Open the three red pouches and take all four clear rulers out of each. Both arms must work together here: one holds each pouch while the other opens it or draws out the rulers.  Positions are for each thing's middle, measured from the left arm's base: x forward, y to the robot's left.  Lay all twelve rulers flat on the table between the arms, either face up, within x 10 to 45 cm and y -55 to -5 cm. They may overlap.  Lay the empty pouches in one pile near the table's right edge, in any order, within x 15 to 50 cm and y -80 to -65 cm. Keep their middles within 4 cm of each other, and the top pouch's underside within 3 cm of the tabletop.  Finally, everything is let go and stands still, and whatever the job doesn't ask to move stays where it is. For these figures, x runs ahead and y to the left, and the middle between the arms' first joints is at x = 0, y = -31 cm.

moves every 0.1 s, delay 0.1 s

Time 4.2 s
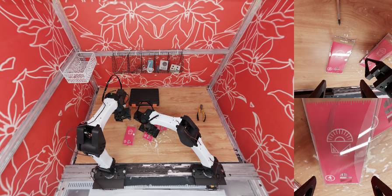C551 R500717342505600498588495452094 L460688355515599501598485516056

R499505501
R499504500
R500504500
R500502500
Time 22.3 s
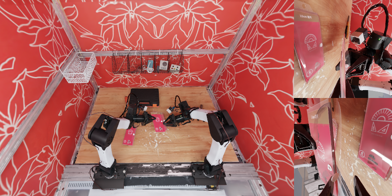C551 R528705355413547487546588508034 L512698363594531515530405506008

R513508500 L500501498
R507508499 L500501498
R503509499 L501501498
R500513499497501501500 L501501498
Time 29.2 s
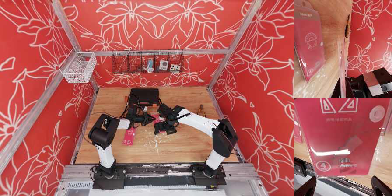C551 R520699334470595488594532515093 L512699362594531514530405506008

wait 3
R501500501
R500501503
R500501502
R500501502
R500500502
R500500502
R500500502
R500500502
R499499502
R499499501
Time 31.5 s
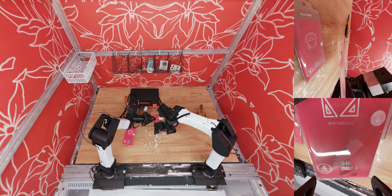C551 R520699335470595489594532515093 L512699362594531514530405506008

hold
R500500500499500500495
R500500500499500500495
R501500499499500500495
R501501499499500500495
R501502499499500500495
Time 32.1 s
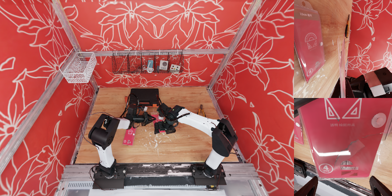C551 R519699335470595489594532515087 L512699362594531514530405506008

R501502499499500500495
R501502499499500499495
R502502500500500499495
R502502500500500499495
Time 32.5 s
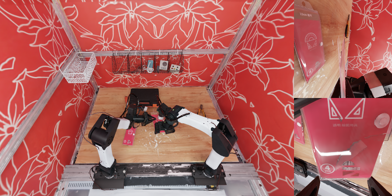C551 R519699335469594489593533516081 L512699362594531514530405506008

R502502499499500499495
R502502499500500499495
R502501499500500499508
R502501499
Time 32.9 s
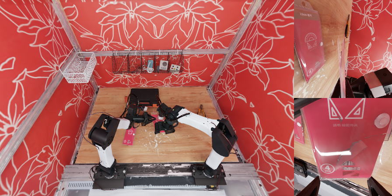C551 R519699335469594489593533516080 L512699362594531514530405506008

R502502499
R502501500
R502501499
R502501499
R502501499
R502501500
R502501500
R502501499
R502501499
R502501500
R502501500
R502501499
R502501499
R502501500
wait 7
L500499500499500499518
L500500500499500499518
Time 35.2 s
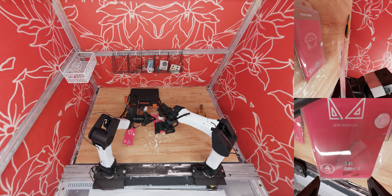C551 R519699335469594489593533516080 L512699362594531514530405506009

L501499500500500500515
R492495502500500504500
R489494502501500505500
R489494503501500505500
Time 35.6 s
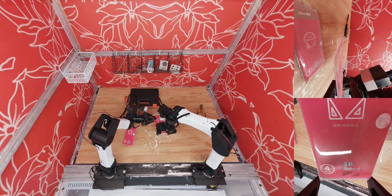C551 R522701335474596488595528515080 L512699362594530513529405506025

R501498509504499503500 L499501501500499500531
R513503513507497501500 L500501501500499500531
R524509518508499499500 L500501501500499500516
R533513519509500498500
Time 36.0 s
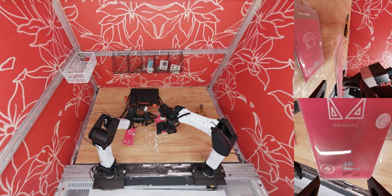C551 R524702336474596489595528515081 L512698362594530513529405506055

R530515519509501498500 L499502501
R525516519509502500500 L499502501
R508516508504497505500 L499502500
R495515497498492511500 L499502500
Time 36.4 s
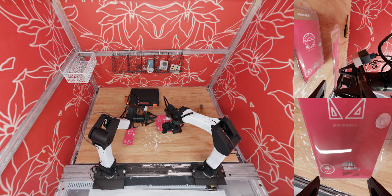C551 R535709340477597492596524512080 L512698363594530514529405506055

R490501493496490520500 L499502499
R490490492493491529500 L500502499
R499481494492493534500 L500502499
R503472496493495539500 L500502499
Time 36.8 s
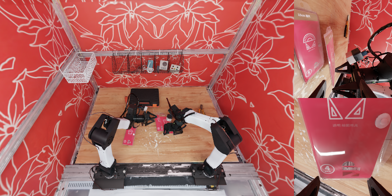C551 R536712339464592485591538513080 L512698363594530514529405506055

R507467499496496541500 L499502499
R509465500498497542500 L499502499
R512471500498500538500 L499502499
R515477498497502534500 L500502498
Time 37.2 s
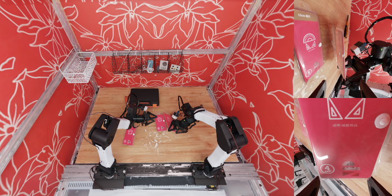C551 R542706342435573482574567507080 L512698363594530514529405506055

R512485498494503527500 L500502498
R510491498492504522500
R502489497492504516500
R497484497492504512500
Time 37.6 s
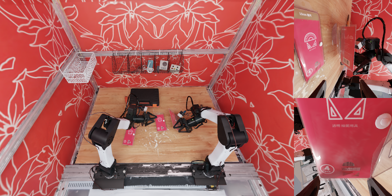C551 R549704345419557484557582499081 L512699362594530514529405507055

R490479501496504508500
R486476506498504505500
R480474508501504503500
R473473509505503502500
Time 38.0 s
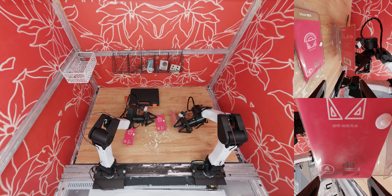C551 R548702345417553484554583492081 L512699362594530514529405507055

R469475499506499503500
R469480489505495503500
R479487489502496503500
R488492492501498503500
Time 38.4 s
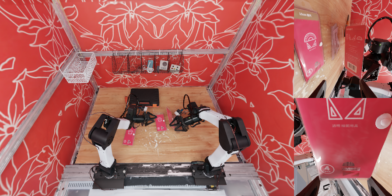C551 R539696344417554484555584497081 L512699362594530514529405507055

R495494496
R497494497501500503500
R497493497501499503500
R497493497502499503500
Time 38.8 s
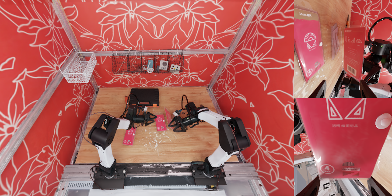C551 R538696343417554483555583497080 L512699362594530514529405507055

R498494497501499503500
R498494498501500503500
R498496498
R499498499
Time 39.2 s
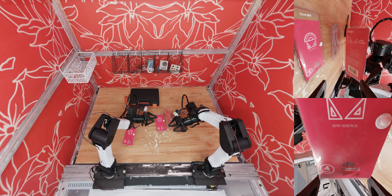C551 R538695343417553484554584498080 L512699362594530514529405507055

hold
hold
hold
hold
